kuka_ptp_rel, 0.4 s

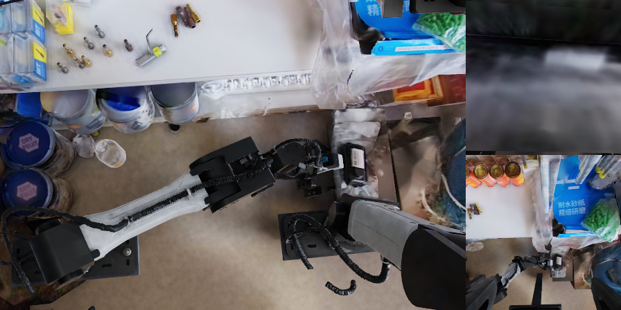R joints -13 76 97 -84 -6 -10, 272 -274 617, 46 0 -89, -2 -100 -1, 94. L joints -68 199 115 60 23 7, 155 -321 22, -5 -93 -36, -100 4 3, 91. Camera 7 -12 1021, 20 -6 -98, -9 -100 4

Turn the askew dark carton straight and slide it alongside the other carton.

L: PTP_REL {A1 1.37, A2 -3.07, A3 -10.51, A4 5.82, A5 1.07, A6 1.00}
L: GRIP(91.7)
